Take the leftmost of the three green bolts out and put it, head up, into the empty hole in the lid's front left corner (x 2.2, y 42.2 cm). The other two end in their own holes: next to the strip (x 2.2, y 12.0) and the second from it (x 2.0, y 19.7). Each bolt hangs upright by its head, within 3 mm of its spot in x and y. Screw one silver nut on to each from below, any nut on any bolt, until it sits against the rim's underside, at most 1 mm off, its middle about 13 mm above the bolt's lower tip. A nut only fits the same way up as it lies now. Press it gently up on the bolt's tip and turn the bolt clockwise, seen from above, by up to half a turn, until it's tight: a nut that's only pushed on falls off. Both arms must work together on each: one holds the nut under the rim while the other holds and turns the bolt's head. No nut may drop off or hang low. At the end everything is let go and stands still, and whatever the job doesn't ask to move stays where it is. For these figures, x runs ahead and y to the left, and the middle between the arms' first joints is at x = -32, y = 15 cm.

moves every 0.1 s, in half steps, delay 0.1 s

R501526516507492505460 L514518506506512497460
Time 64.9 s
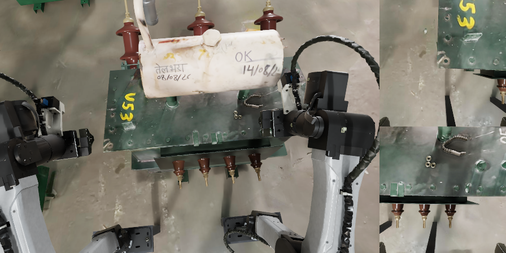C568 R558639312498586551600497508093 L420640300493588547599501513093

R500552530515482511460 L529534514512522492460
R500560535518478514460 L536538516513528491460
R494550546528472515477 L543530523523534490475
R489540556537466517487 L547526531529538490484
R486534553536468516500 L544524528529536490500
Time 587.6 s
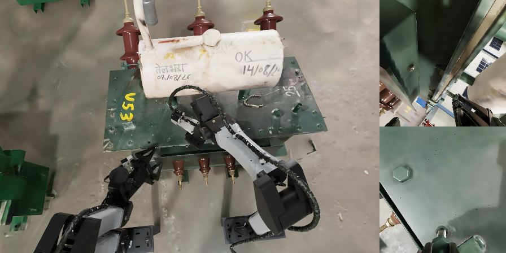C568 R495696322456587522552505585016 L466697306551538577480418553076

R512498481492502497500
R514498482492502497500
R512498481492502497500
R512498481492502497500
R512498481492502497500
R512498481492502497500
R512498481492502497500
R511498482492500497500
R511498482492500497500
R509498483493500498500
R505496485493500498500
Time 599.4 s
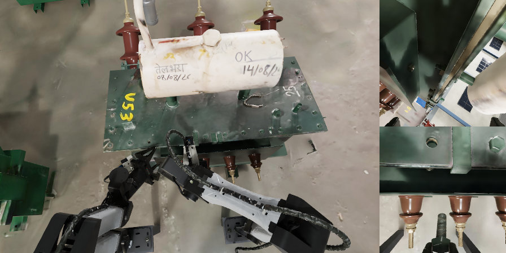C568 R499698296503584555599492507015 L466697306551538577480418553076

R469494534504498516490
R470492533504498516490
R469496531504498513490
R469500528504498513490
R469504528504498513490
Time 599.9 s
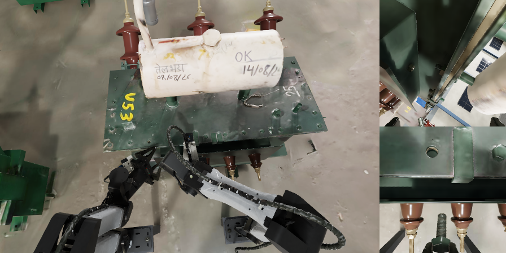C568 R499699299502584554600493506015 L466697306551538577480418553076

R472504528505498514490
R473502527506498513490
R473504527506498513490
R478508526505498512490
R480512526504498510490
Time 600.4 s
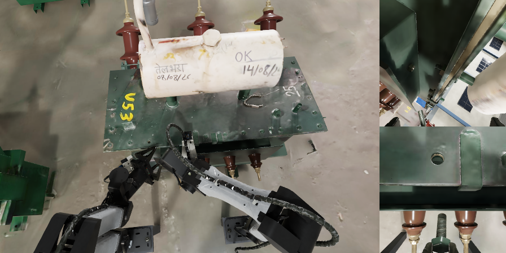C568 R497701301501584554600494507015 L466697306551538577480418553076

R482514525504498510490
R482512522504498510490
R483512520504498510490
R483514520504498510490
R485518522502498509490
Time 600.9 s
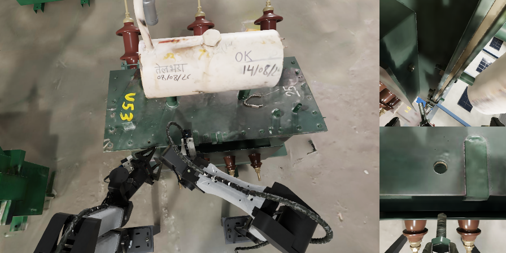C568 R496703304500584555600495507015 L466697306551538577480418553076

R486518521502498509490
R486518521502498509490
R486516521504498507490
R485518522504498507490
R486514518504498507490
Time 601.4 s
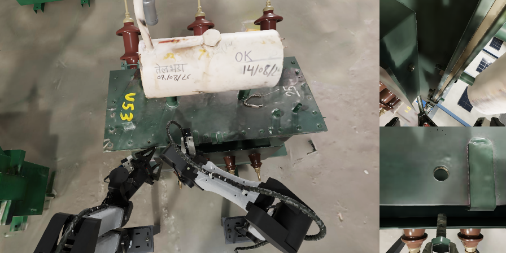C568 R496705306500584555600495507015 L466697306551538577480418553076

R487508515504498510490
R488504514504498510490
R490504512504498510490
R488502511502498509490
R488502511504498507490
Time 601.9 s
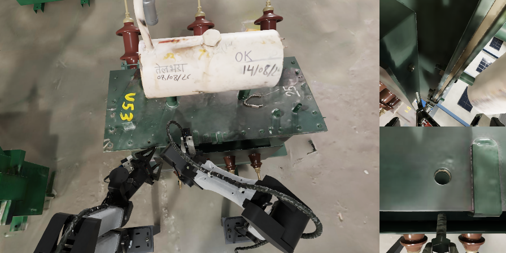C568 R496707306500584555600495507015 L466697306551538577480418553076

R488502511504498507490
R488502511504498507490
R488502511504500507490
R488502511502500509490
R488502511502500509490
R488502511504498507490
R488502511504498507490
R488502511504500507490
R488502511502500509490
R488502511504500507490
R488502511504500507490
R488502511504500507490
R488502511504498507490
R488502511504498507490
R490502509504500507490
R491502508503500506490
R494502508503500506490
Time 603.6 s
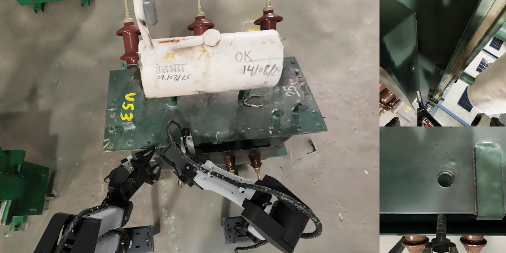C568 R495707307499583555600496507015 L466697306551538577480418553076

R494504508503500506490
R493502507503500506490
R493502507503500506490
R495504507
R495504507
R492508510503500506490
R491512514504500504490
R491516517505500506490
R492514518505500506490
R493512520505500506490
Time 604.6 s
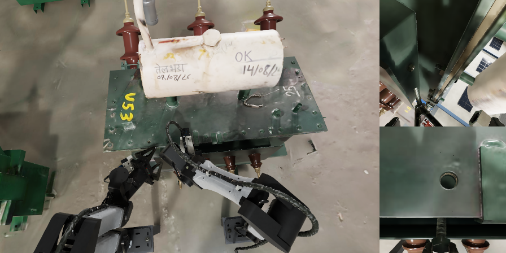C568 R495708307499583555600496507015 L466697306551538577480418553076

R493510522505500506490
R492512524505498506490
R493510520504498504490
R492510518503498506490
R491512519503498506490
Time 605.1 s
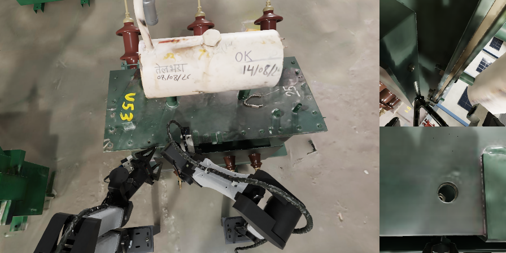C568 R495710310499583556600496507015 L466697306551538577480418553076

R491512519503498506490
R489510521503498506490
R488508522504498507490
R486506523504498507490
R485502525504498507490
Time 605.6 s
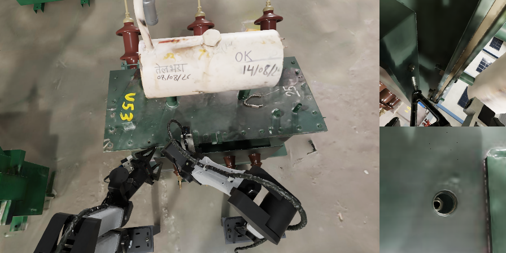C568 R495713311500583556600495507015 L466697306551538577480418553076

R485498522504498507490
R483494520505498509490
R482492519505498509490
R481492518505498509490
R482492516505498509490
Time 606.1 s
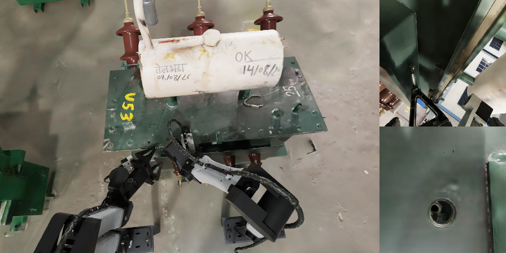C568 R496714312500583556600495507015 L466697306551538577480418553076

R482492516505498509490
R482492516504498510490
R482492516505500509490
R485492516505500509490
R485492516505500509490
R485492516505500509490
R485492516505500509490
R485492516505500509490
R485492516505500509490
R485494513504500507490
R490494509
R491496505
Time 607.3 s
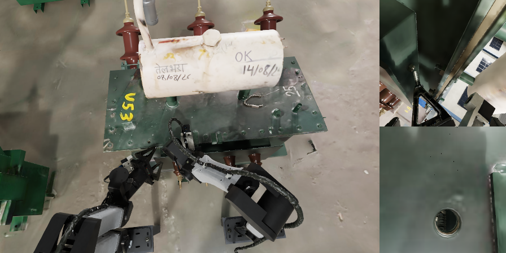C568 R494714314498582557600498507015 L466697306551538577480418553076

R493494504
R494496505
R494496505
R494496505
R494496503
R494496503
R496496504
R497496503
R497496503
R497498503
R497500503
R498502504
R498506504
R498508504
R498508504
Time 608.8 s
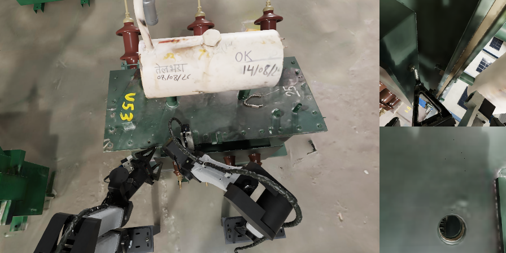C568 R494714314497582557600499507015 L466697306551538577480418553076

R498508504
R500504503
R500502503
hold
hold
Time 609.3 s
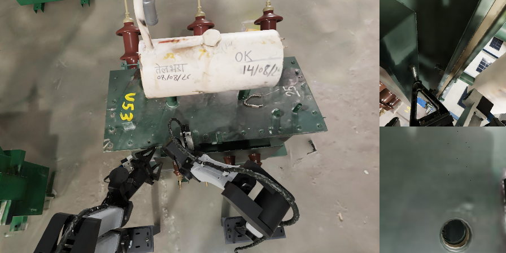C568 R494715314497582557600499507015 L466697306551538577480418553076

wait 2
R501504501499498501490
R503506500
R503504497494500500490
R504502496490500498490
R505500493487500498490
R502498490486500497490
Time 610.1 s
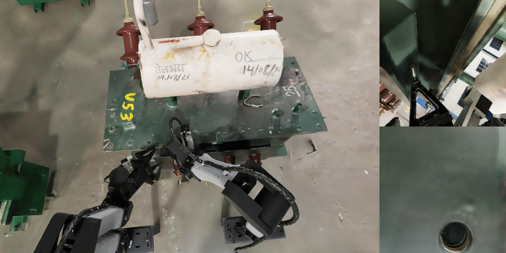C568 R494716314496584554600500508015 L466697306551538577480418553076

R502496487486500497490
R502496487483500496490
R503498486483500496490
R505498485483500496490
R505498487486500497490
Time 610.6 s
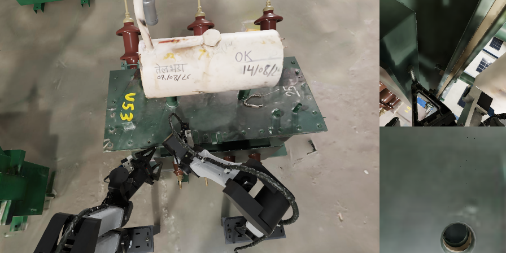C568 R493715313496588548600500508015 L466697306551538577480418553076

R505500487489500497490
R505502490492500497490
R505502490494500497490
R505502490494500497490
R505502490494500497490
R505502490494500497490
R505502490494500497490
R505502490494500497490
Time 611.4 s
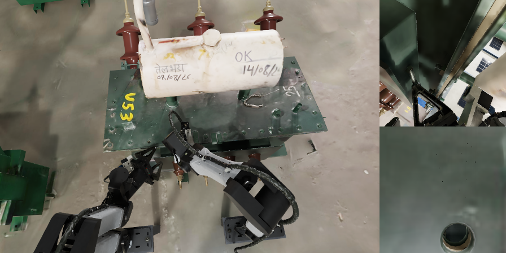C568 R493715313496589546600500508015 L466697306551538577480418553076

R503502492
R503500494
hold
hold
hold
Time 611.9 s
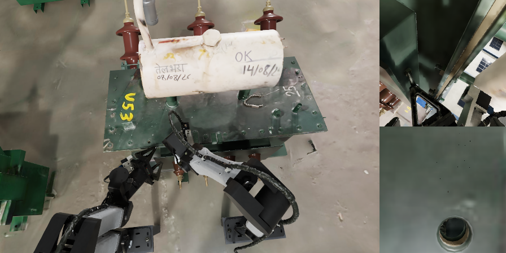C568 R494715312497590544600499508015 L466697306551538577480418553076

hold
R500500497496500498490
R500500494492500500490
R499502493487500498490
R503504492482500498490
R503506492480500496490
R505506487478500496490
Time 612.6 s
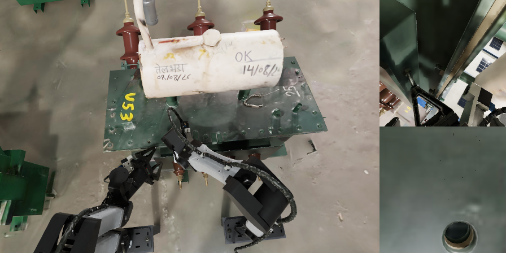C568 R493715312498592539600499508015 L466697306551538577480418553076

R505508487480500496490
R505508485480498496490
R506508486485498498490
R505508487487498498490
R505506490492498497490
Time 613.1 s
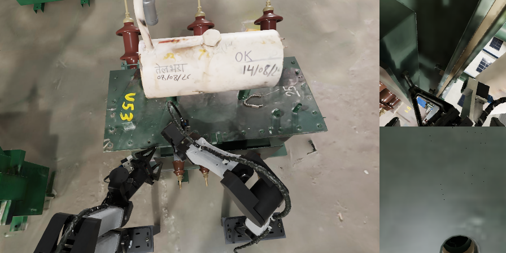C568 R494715311499596529600499507015 L466697306551538577480418553076

R503506492494498497490
R503506492
R503506492
R502506493
R502506493
R502506493
R502506493
R502506493
R502506493
R502506493
R500506494
R503506494
R503506494
R503506494
R502506496
R503506494
R502506496
R503506494
R502506496
R503506494
R503506494
R503506494
R502506496
R502506493
R502506496
R502506496
R503504494493500498490
R503500492490498498490
R503500492485498498490
